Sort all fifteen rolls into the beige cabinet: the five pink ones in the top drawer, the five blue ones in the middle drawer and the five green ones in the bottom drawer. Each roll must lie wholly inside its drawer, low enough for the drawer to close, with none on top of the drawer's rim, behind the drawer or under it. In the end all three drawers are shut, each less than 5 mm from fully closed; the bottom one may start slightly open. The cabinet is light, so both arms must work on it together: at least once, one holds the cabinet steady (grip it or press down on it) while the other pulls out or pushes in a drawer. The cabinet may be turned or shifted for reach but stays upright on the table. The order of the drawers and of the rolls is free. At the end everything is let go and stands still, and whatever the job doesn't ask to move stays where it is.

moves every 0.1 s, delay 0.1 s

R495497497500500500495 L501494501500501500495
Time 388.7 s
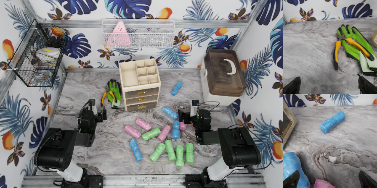C556 R568722374479546587598511518095 L433718374496540592600506502094

R489494495500500499495 L502489501500502500495
R477490490500500499490 L505475505500506500490
R468487486500501499492 L509460510501510499490
R470487485499502499495 L509456513501511499490
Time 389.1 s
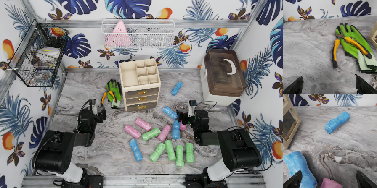C556 R560719372477545586597509522083 L434714375500541591600505498081

R472490484498504499500 L509459511499513500490
R474493484498506499500 L511467506496514500490
R470493483498506499500 L511467505495515500490
R480494488498507499500 L510472503496513500490
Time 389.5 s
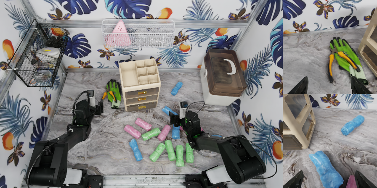C556 R547716366475546585597507524082 L437701379511540591599504486067

R482491490499507499500 L511469503497513500490
R478486492500507500500 L512467502496514501490
R470481491501507500500 L512459503497515501490
R475481494501506500500 L510463501499512500490
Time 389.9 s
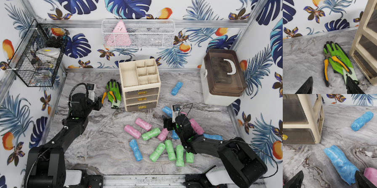C556 R537715361477548585597505524082 L440691382522543588597503475051

R479482494501507499500 L511464499498512500490
R479483493501508498500 L513466498497513500490
R472482490501507498500 L514458501497514501490
R477484492501506499500 L511465501498512500490
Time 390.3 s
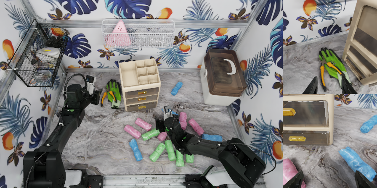C556 R528711358478548585597503523082 L442680383530543585594502465038

R481489494499507497500 L514471501497512501490
R482495493498507495500 L516477502494513501490
R476494491498507495500 L519472504494514501490
R482495492499505496500 L516477502496511500490
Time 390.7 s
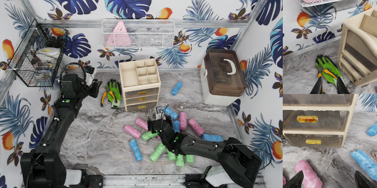C556 R516707354480548585597501523082 L447666386540544580589502454021

R492496496499506497500 L522479502496512500490
R498498498499506497500 L527483505494512501491
R496497499500506498500 L532478511494514501494
R496496499500504499500 L526483506496511501500
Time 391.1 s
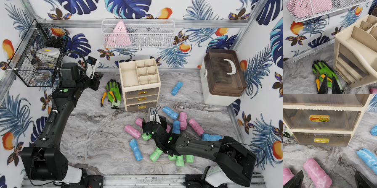C556 R513706352482549585598499521082 L453658390548546575584501446006

R498496500501504499500 L526490507496510501500
R502497502501504499500 L530496511495510501500
R501496503501504500500 L536495518495511501500
R500496502501503500500 L529498513496509501500
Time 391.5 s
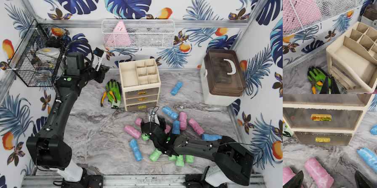C556 R512706352483549585598498520082 L462653395554548569579500438005

R500496502501503500500 L523501510496507501500
R500496502 L519502508497506501500
R500496502 L519501511498506501500
R500496502 L518503509498505501500
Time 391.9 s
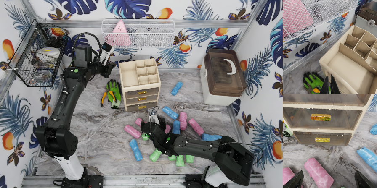C556 R512706352484549585598498520082 L468653400557550565575499434005

R500496502 L516504507499505501500
R500496502 L513503505499504500500
R500498501 L509500504500503500500
L508500504
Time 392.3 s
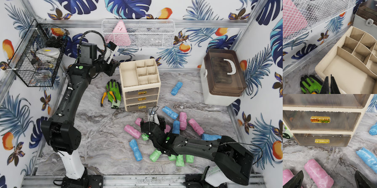C556 R512705352485549586598498518082 L471655402558551563574499432005

L508500504500503500500
L510501505500503500500
L510501507500503500500
L508502504
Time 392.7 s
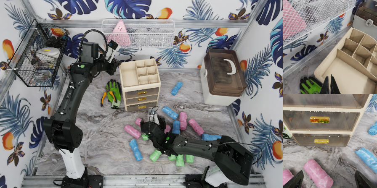C556 R512706352486549586598498518082 L473655404559551562573499432005

L506501502
L504500500
L504499500
L504499500
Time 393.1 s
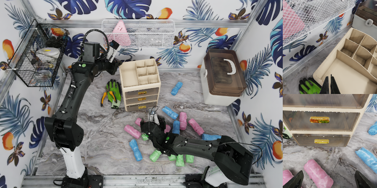C556 R512705352486549586598498518082 L474655404559552562573498431005

L504499501
L504499501
L503499501
L503499500
L504499500
L503499501
L503499501
L503499501
L503500501
L503500501
L503500500
L503500500
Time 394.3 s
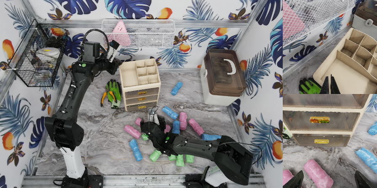C556 R512705352486549586598498518082 L474655404559552562573498431005

L503499500
L503499500
L503499500
L503499500
L503499500
L503500499
L502500499
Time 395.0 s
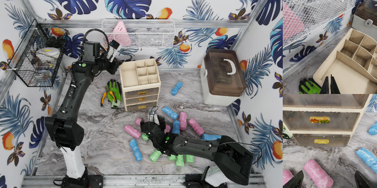C556 R512705352486549586598498518082 L474655404560551561572499431005

hold
hold
hold
R500499499499498500495
R500498497498496500495
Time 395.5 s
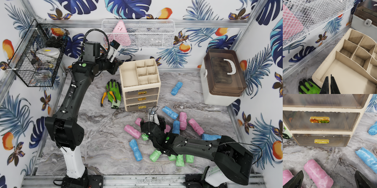C556 R512705352486549586598498518081 L475655404560551561572499430005

R499498496494490499490
R498498494491485498490
R496496494489479498490
R495495494488476497495
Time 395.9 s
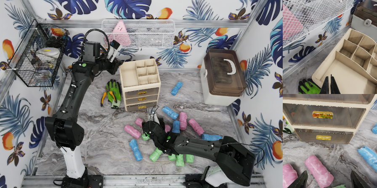C556 R512707351481554582597497524068 L475655404560551561572499430005

R492497493487473496500
R490499491487471495500
R489502490487470494500
R488503489487469493500
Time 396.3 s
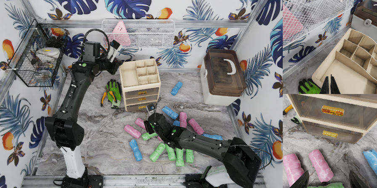C556 R511707352467566567589498546064 L475655404560551561572499430005

R487505491487469493500
R486510492487468492500
R486519494487469490500
R486523495488470490500
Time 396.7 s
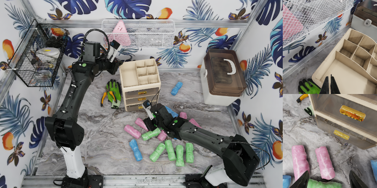C556 R508707354458575551575497566064 L475655404560551561572499430005

R489517493491476494500
R492515492494481496500
R495513492495486498500
R494512496496488499500
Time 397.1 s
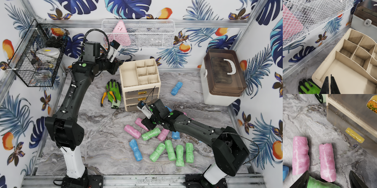C556 R505712353456582538562498578064 L475655404560551561572499430005

R495509498497491500500
R497507498498493501500
R497506497498495501500
R497508498498495502500
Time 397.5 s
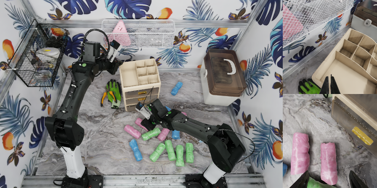C556 R505715353456583534559498581064 L475655404560551561572499430005

R497510498498496502500
R497508499499496502500
R498505498499496503500
R498504497499497503500
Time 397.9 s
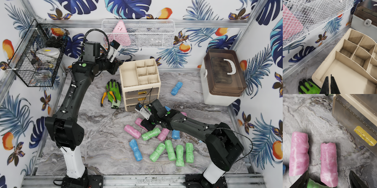C556 R504717354456583534558498581064 L475655404560551561572499430005

R499504497499497502500
R500505496498497502500
R500505496498497502500
R500505496498497502500
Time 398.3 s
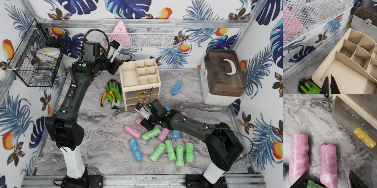C556 R504716354456583534558498581064 L475655404560551561572499430005

R500505496498497502500
R500506495498497502500
R500506495498497502500
R501506496498497501500
R501505496498497501500
R501505496
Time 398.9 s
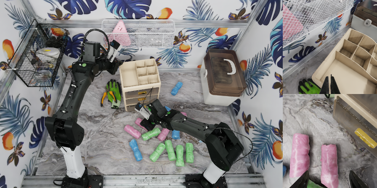C556 R503717354454582533558499582064 L475655404560551561572499430005

R501505496
R501505496
R501505496
R501505497
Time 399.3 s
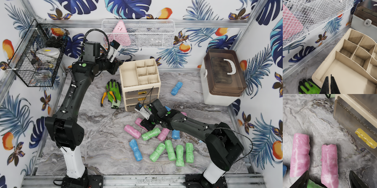C556 R504717353454582532557500582064 L475655404560551561572499430005

R501504497
R500502499
hold
hold
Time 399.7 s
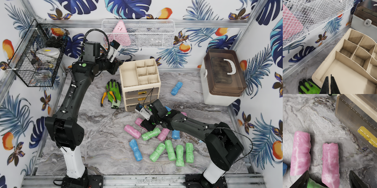C556 R504718353453583531556500583064 L475655404560551561572499430005

hold
R500507500500500500495
R500512501500500500495
R499524501
R498531503
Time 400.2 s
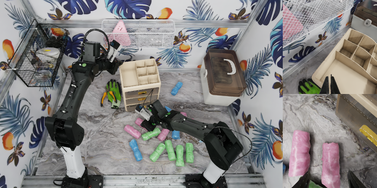C556 R504721353454583531556501583060 L475655404560551561572499430005

R496530504
R495526505
R494517506503500502500
R494513506503500502500
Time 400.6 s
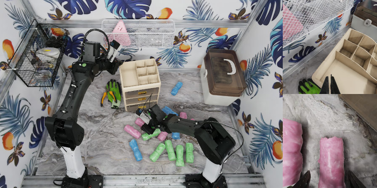C556 R504732352455584529556501583060 L475655404560551561572499430005

R494509505503499502500
R496508504
R497504502
R499504500
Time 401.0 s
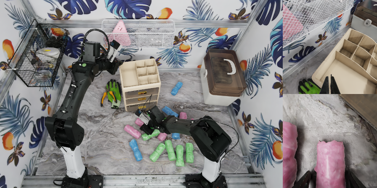C556 R502735354453582531555500583060 L475655404560551561572499430005

R500503499500500499495
R501503499500500499495
R501503498499500499490
R501503498499500499490
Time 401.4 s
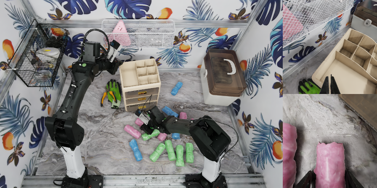C556 R502735354452582531555500583054 L475655404560551561572499430005

R501503498499500499490
R501503499500500499490
R501503499500500499490
R502502499500501499490
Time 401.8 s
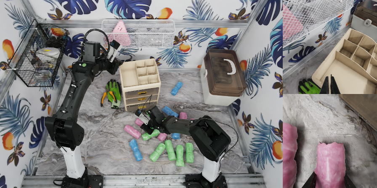C556 R502735354452582531555500584036 L475655404560551561572499430005

R502502499500501499490
R502503499499501499490
R502503499499501498490
R502502499500501498490
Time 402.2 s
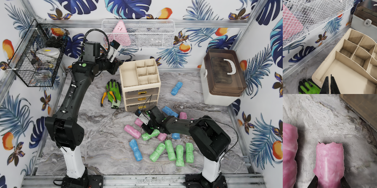C556 R502735354452582531555501584027 L475655404560551561572499430005

R502502499500501498490
R502503499500501498495
R502503499500501498495
R502497499500501498495
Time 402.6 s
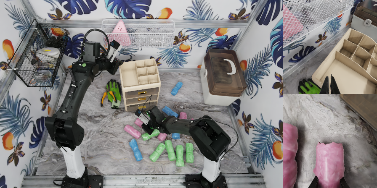C556 R502735354452582531555501584027 L475655404560551561572499430005

R503491499500501498505
R500483499499504498500
R497476499499507498500
R484462499499514498500
R471449500501520499500
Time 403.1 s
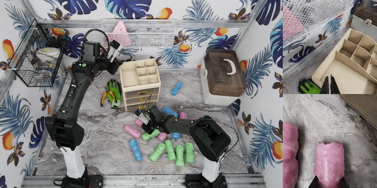C556 R502734353455584530557501582027 L475655404560551561572499430005

R460445502502522501500
R461449504503524501500
R469460505501525500500
R472478503500526498500
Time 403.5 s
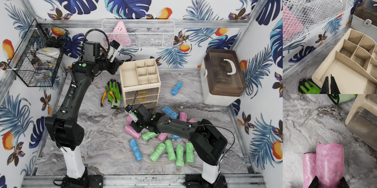C556 R486718353459582539569501572027 L475655404560551561572499430005

R471492499499526497500
R472497497499524497500
R471500496500525498500
R470501497502526499500
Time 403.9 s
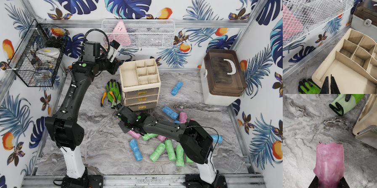C556 R475719351468584543580500560027 L475655404560551561572499430005

R474501499503524500500
R476506496504525500500
R479509495504525500500
R482506498505524500500
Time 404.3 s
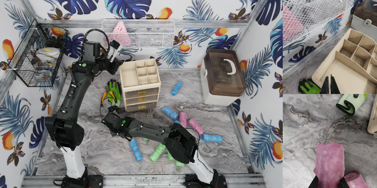C556 R463724348478585548591499542027 L475655404560551561572499430005

R485506497505523500500
R491504498505522499500
R495500500505519499500
R502501501505515498500
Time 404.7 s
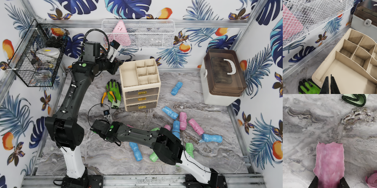C556 R456730346486584552596500526027 L475655404560551561572499430005

R506502502505511498500
R507501503505509498500
R504500504505507499500
R503499504505505499500
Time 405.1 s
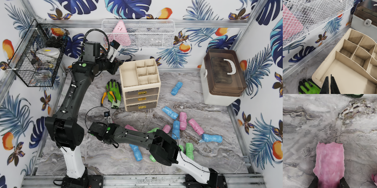C556 R457733345490585552598499520027 L475655404560551561572499430005

R502499504506504499500
R502500504506504500500
R502501504506504500500
R502501503505503499500
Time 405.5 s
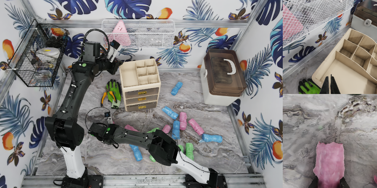C556 R456734346491584553598499519027 L475655404560551561572499430005

R503499502504503498500
R503499501504503498500
R503499502504503498500
R503499502504503498500
R503499501504503498500
R503499501504503498500
R504499502504503498500
R503499501504503498500
R503499502504503498500
R503499502504503498500
R504499501504503498500
R503499501504503498500
R504499501504503498500
R504499501504503498500
R504498501504503498500
R504499501504503498500
R504499501504503498500
R504499501504503498500
R504499501504503498500
R504499502504503498500
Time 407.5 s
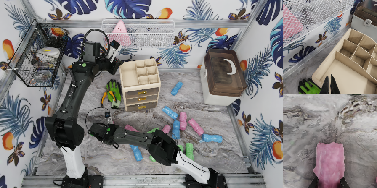C556 R456734346491584554598499518027 L475655404560551561572499430005

R503499501504502498500
R503499501503501498500
R503499501
R502499501
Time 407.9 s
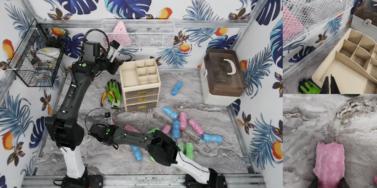C556 R457735346492583556599498517027 L475655404560551561572499430005

R502499500
R502498501
R502498501501501499525
R501498500501501499525
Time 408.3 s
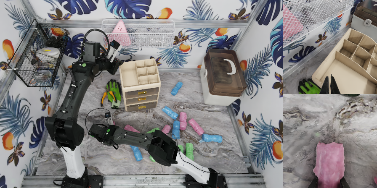C556 R457735346492583556599498517036 L475655404560551561572499430005

R501498500501501499515
hold
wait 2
R501493499
R501486499
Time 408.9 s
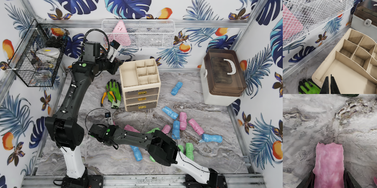C556 R457735346492582556599498516051 L475655404560551561572499430005

R501475498
R500466498
R509461501504500501530
R517458505506500501530
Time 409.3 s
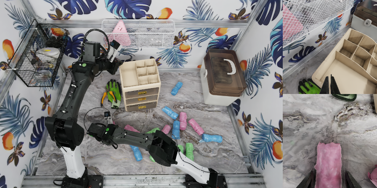C556 R457731346494582556599497516058 L475655404560551561572499430005

R532449512510500502516
R537433521514500506500
R541423529521499509500
R526435529518500509500
